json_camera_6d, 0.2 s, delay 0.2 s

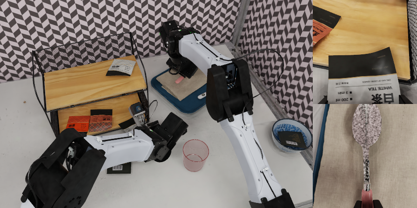R 112 -119 1023, 26 24 93, 76 54 -36, 12. L -60 90 886, -38 -18 91, 88 -35 31, 68. Camera 745, 0 -65 -76
{"right": {"position": [0.112, -0.119, 1.023], "rotation": [0.592, -0.805, 0.043, 0.762, 0.541, -0.356], "gripper": 0.012}, "left": {"position": [-0.060, 0.090, 0.886], "rotation": [-0.266, -0.919, -0.291, 0.884, -0.353, 0.307], "gripper": 0.068}}

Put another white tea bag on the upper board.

{"right": {"position": [0.113, -0.129, 1.010], "rotation": [0.588, -0.808, 0.044, 0.763, 0.535, -0.361], "gripper": 0.008}, "left": {"position": [-0.061, 0.093, 0.886], "rotation": [-0.262, -0.923, -0.283, 0.884, -0.347, 0.313], "gripper": 0.065}}
